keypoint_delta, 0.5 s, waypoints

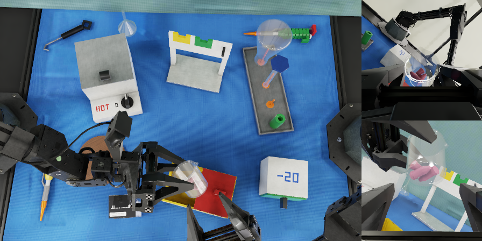R 55 659 14, -46 -37 80, 86 -41 30, 66. L 18 624 70, 100 7 -5, 1 -68 -73, 47. Camera 819, 1 96 27, 100 -1 0

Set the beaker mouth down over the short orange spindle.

R480488537495494495503491498 L500500500500530532501470468
